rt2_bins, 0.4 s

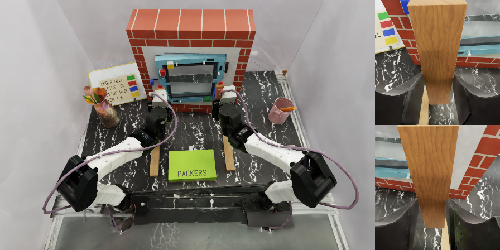R 378 -122 221, 98 7 -20, 8 -100 3, 38. L 370 133 221, 98 1 -20, 1 -100 -3, 39. Camera -179 -1 964, 52 3 -85, -1 -100 -4

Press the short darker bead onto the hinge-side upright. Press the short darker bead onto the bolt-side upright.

0 148 133 132 128 118 129 255 148 124 132 130 118 128 255
